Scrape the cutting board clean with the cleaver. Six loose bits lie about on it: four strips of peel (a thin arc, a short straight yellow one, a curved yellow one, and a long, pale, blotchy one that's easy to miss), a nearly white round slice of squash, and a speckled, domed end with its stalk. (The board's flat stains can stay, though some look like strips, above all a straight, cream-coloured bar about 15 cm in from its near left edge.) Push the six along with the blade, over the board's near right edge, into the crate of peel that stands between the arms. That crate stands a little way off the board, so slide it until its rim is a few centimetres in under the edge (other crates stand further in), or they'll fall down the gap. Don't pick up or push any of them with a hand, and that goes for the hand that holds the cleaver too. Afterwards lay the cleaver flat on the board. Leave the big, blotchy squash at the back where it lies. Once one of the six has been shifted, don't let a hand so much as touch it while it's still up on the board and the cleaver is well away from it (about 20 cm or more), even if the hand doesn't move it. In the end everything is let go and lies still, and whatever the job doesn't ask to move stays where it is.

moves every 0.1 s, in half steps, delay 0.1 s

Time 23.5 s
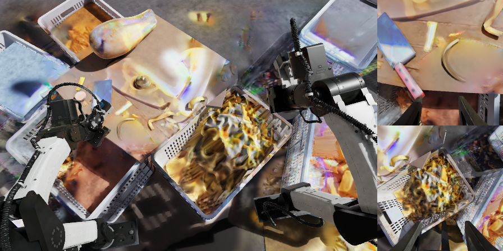C567 R561653335490589545598501519054 L418693333513586550584517448047

L445516535503438484500
L441518537503438484500
L440516539503438484500
L438512543505440486500
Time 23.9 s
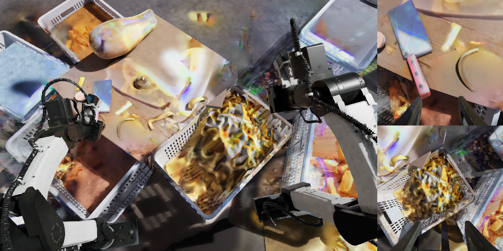C567 R561653335490589545598501519054 L412694337506584554596510473047

L440512545507442489500
L444510543509446491500
L453510538509456493500
L461514531506468497500
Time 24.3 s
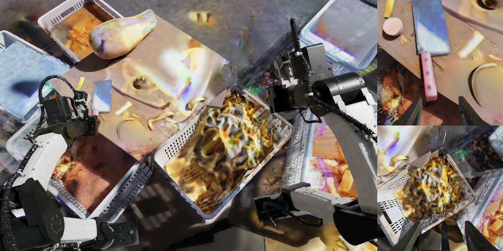C567 R561653335490589545598501519054 L406695340499584555600503497047

L468516527506476499500
L472520526504480500500
L472524524504482502500
L474528520504484502500
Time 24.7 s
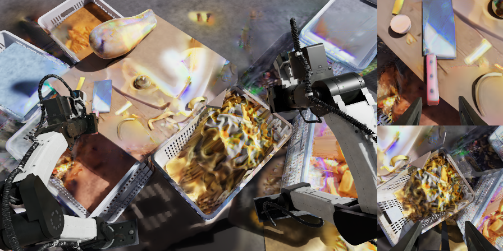C567 R561653335490589545598501519054 L404697342497583556600500506047

L474528518504486502500
L477528514502488502500
L479530508500488502500
L482528504498490502500
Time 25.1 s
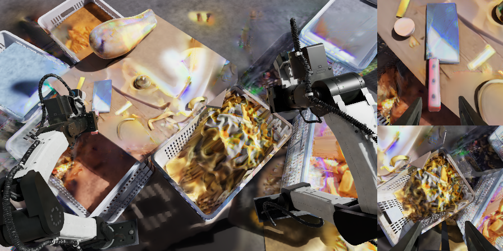C567 R561653335490589545598501519054 L403697344495581558600500509047

L484526503498490502500
L484528501498492504500
L484528501498492504500
L486524499498494502500
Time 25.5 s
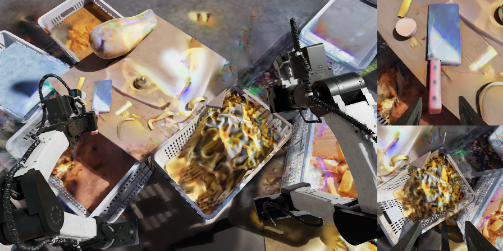C567 R561653335490589545598501519054 L402698345494581558599500510047

L490514501
L494504501
hold
hold
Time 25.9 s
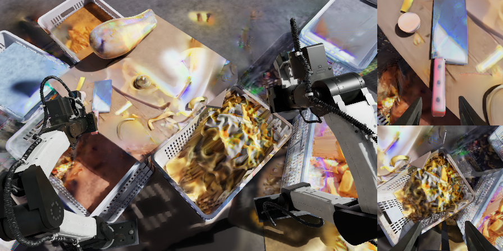C567 R561653335490589545598501519054 L401701345492582557599501513047

hold
hold
L499516510
L498534522
L495546532
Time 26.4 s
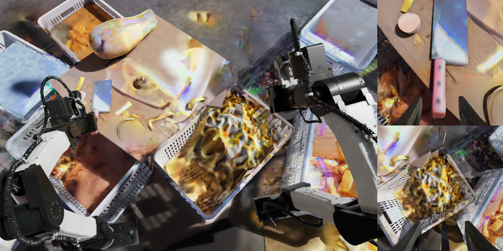C567 R561653335490589545598501519054 L401702345492582557599501513047

L495544538
L494530544
L494516550508500503500
L494504550510500503500
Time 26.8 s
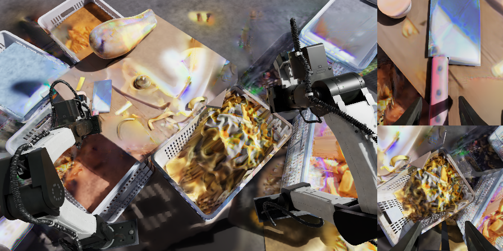C567 R561653335490589545598501519054 L400713347493585553599500513047

L496496548510502503500
L498502546510502503500
L503510538506504501500
L506510525502504498493
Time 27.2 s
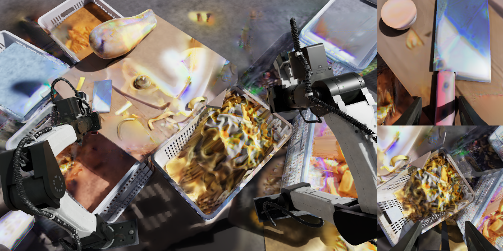C567 R561653335490589545598501519054 L398714352490582556599502515047

L507510513500504498493
L510510505498504498495
L512510503496504496500
L514510503496504496500
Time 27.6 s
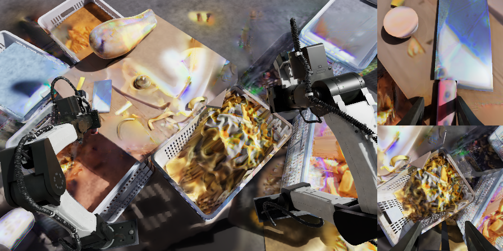C567 R561653335490589545598501519054 L397714354489581558599503515041

L514510503496504496500
L512510501496504496460
L510508499496504498460
L510510495494502498475
L510510495494502498475
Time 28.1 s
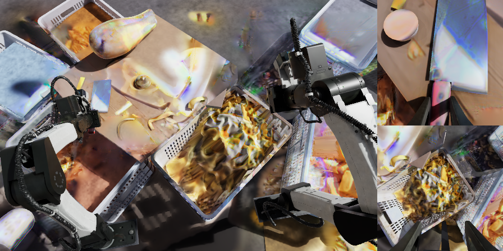C567 R561653335490589545598501519054 L397714355489581558599503515025

L510508495494502498475
L511508493496502498490
L511510491
L509490491
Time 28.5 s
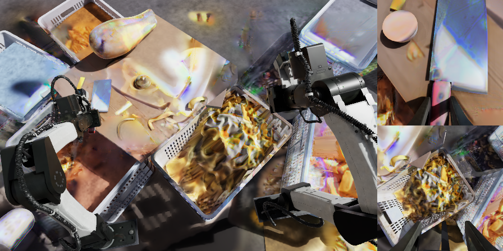C567 R561653335490589545598501519054 L397714355489581558599502515025

L509472491
L496454496498504504490
L484438501499508512490
L465422509504510522490
L448408516507512533490
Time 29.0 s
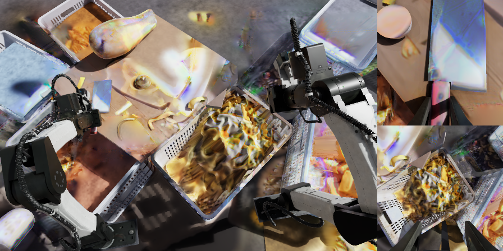C567 R561653335490589545598501519054 L398714354492584554599502512025

L428394524514514543490
L415382533520516552490
L398374540523518560490
L408380538526510550490
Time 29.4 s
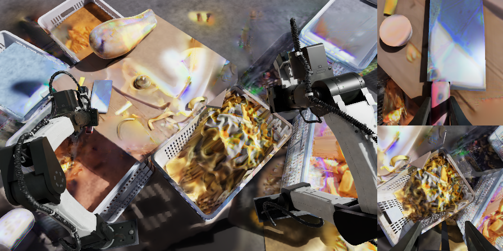C567 R561653335490589545598501519054 L396712355489585552599512502024

L400374544528510555490
L416380543530504545490
L406374548532508551490
L418380547533504543490
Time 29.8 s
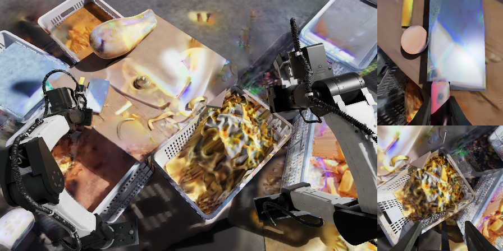C567 R561653335490589545598501519054 L390709355483584552597525492024

L426384546533500537490
L413378551536502545490
L419380551537500541490
L424384550537498537490
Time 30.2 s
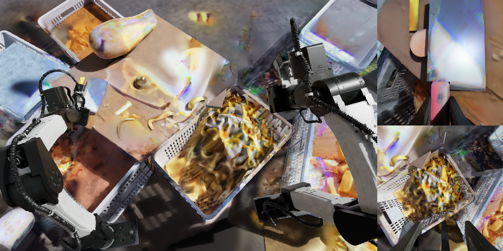C567 R561653335490589545598501519054 L386708356479582553594532487024

L411380555538502543490
L417382555539500541490
L421384554539498537490
L411382559540502544490
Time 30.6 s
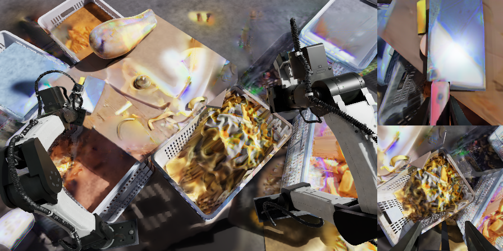C567 R561653335490589545598501519054 L382706357475580555590540483024

L419384559541500540490
L425386556539498535490
L413386561540502544490
L419386557541502540490
